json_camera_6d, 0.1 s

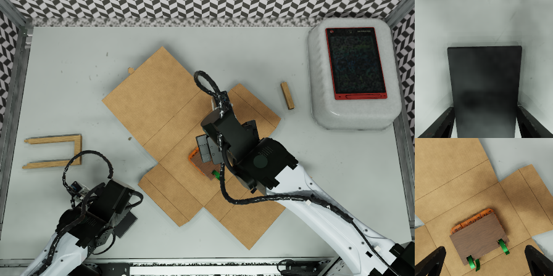R 38 -6 726, -18 -23 96, 95 -28 11, 91. L -263 198 811, -20 8 98, 66 -72 20, 68. Camera 851, 1 -25 -97
{"right": {"position": [0.038, -0.006, 0.726], "rotation": [-0.243, -0.931, -0.271, 0.954, -0.280, 0.107], "gripper": 0.091}, "left": {"position": [-0.263, 0.198, 0.811], "rotation": [-0.722, -0.686, -0.089, 0.662, -0.722, 0.198], "gripper": 0.068}}

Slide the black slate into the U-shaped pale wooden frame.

{"right": {"position": [0.034, -0.001, 0.726], "rotation": [-0.205, -0.940, -0.274, 0.951, -0.257, 0.170], "gripper": 0.092}, "left": {"position": [-0.260, 0.194, 0.803], "rotation": [-0.724, -0.684, -0.083, 0.663, -0.724, 0.190], "gripper": 0.053}}
